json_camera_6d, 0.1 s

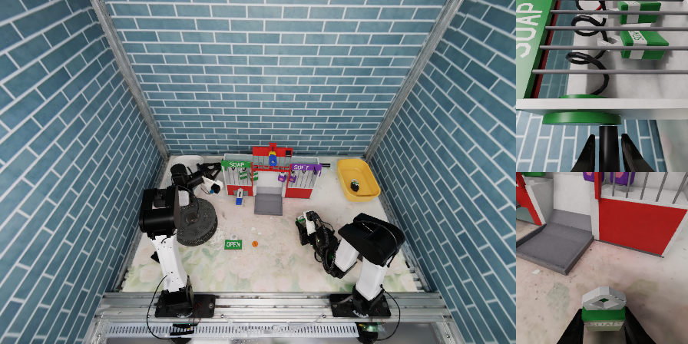R 191 218 935, -33 -45 83, 94 -27 23, 35. L -177 -21 972, 79 -45 42, -1 67 74, 25. Camera 893, 1 -64 -77
{"right": {"position": [0.191, 0.218, 0.935], "rotation": [-0.124, -0.851, -0.510, 0.935, -0.272, 0.226], "gripper": 0.035}, "left": {"position": [-0.177, -0.021, 0.972], "rotation": [0.614, 0.589, -0.525, -0.009, 0.671, 0.742], "gripper": 0.025}}

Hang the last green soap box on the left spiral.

{"right": {"position": [0.188, 0.195, 0.911], "rotation": [-0.140, -0.860, -0.491, 0.944, -0.266, 0.197], "gripper": 0.000}, "left": {"position": [-0.177, -0.021, 0.972], "rotation": [0.614, 0.589, -0.525, -0.009, 0.671, 0.742], "gripper": 0.025}}
